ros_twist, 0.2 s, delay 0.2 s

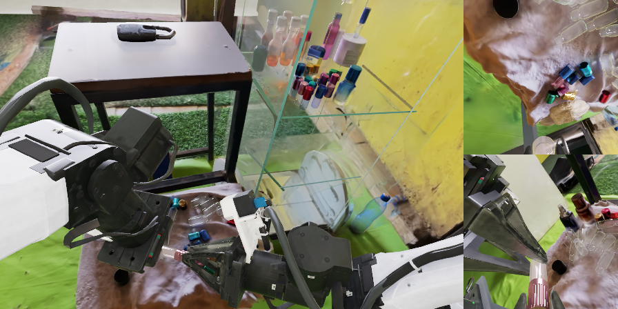R 190 66 148, 49 85 -22, 64 -51 -58, 16. L 212 115 145, 8 -28 -96, 88 -44 20, 15. Camera 6 95 568, 66 -23 -71, -22 -97 12

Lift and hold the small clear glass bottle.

right_twist: {linear: {x: 0.000, y: 0.002, z: -0.003}, angular: {x: 0.92, y: 1.70, z: -0.45}}
right_gripper: {position: 0.010}
left_twist: {linear: {x: -0.004, y: 0.004, z: 0.000}, angular: {x: 0.00, y: 0.00, z: 0.00}}
left_gripper: {position: 0.000}
